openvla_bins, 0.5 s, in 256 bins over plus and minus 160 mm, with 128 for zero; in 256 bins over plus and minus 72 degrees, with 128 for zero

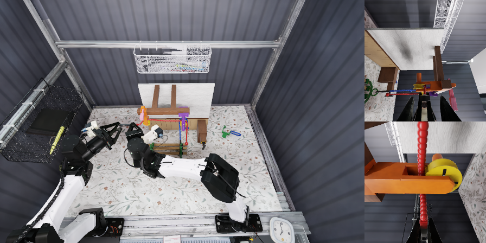R -217 18 754, -34 -72 60, -1 64 77, 8. L -280 25 744, 59 -63 51, 0 -63 -78, 30. Camera 891, 0 -64 -77

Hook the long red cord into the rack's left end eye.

145 152 143 130 148 116 0 119 148 137 135 119 145 86
